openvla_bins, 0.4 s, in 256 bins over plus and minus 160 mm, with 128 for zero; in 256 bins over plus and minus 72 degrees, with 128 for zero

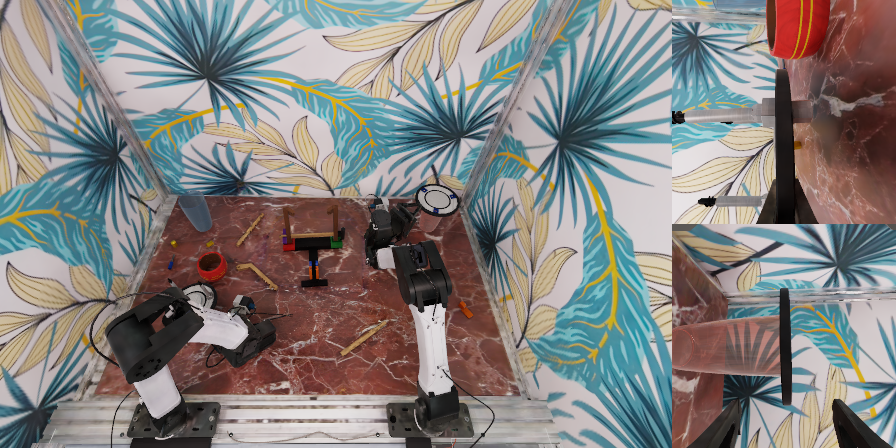R 257 -35 1017, 81 -45 38, 2 -62 -78, 69. L -364 251 863, -74 -35 58, 17 73 66, 9. Camera 911, 2 -63 -78

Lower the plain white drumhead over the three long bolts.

134 124 131 128 128 128 190 128 133 134 128 128 128 0
